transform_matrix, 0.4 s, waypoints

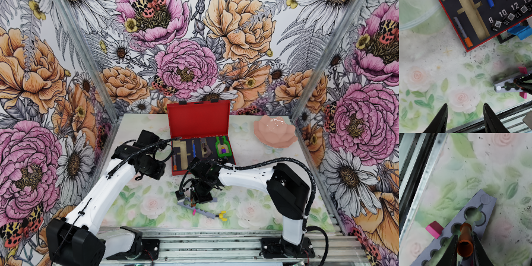R 179 69 57, -15 41 -90, 93 36 0, 19. L 252 218 187, 31 -14 -94, -41 -91 0, 43. Camera -137 54 881, 65 -1 -76, -1 -100 1
right matrix: -0.322 0.935 -0.153 0.179 0.839 0.356 0.411 0.069 0.439 0.004 -0.899 0.057; gripper: 0.019
left matrix: 0.859 -0.407 0.310 0.252 -0.383 -0.913 -0.137 0.218 0.339 -0.001 -0.941 0.187; gripper: 0.043

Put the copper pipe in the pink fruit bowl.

right matrix: -0.301 0.939 -0.164 0.172 0.857 0.342 0.385 0.063 0.418 -0.025 -0.908 0.105; gripper: 0.000
left gripper: 0.042
